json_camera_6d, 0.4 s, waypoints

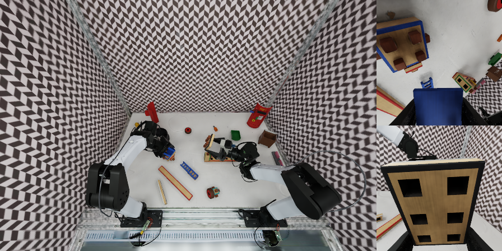R 111 101 672, -94 -31 16, 35 -86 38, 63. L -108 146 763, 57 39 72, 60 -80 -4, 52. Camera 797, -1 -63 -78
{"right": {"position": [0.111, 0.101, 0.672], "rotation": [-0.021, -0.412, -0.911, 0.349, -0.857, 0.380], "gripper": 0.063}, "left": {"position": [-0.108, 0.146, 0.763], "rotation": [-0.561, -0.452, 0.694, 0.596, -0.802, -0.040], "gripper": 0.052}}

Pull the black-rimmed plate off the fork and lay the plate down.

{"right": {"position": [0.111, 0.101, 0.672], "rotation": [-0.021, -0.412, -0.911, 0.349, -0.857, 0.380], "gripper": 0.022}, "left": {"position": [-0.230, 0.203, 0.781], "rotation": [-0.372, -0.838, 0.400, 0.921, -0.386, 0.048], "gripper": 0.011}}
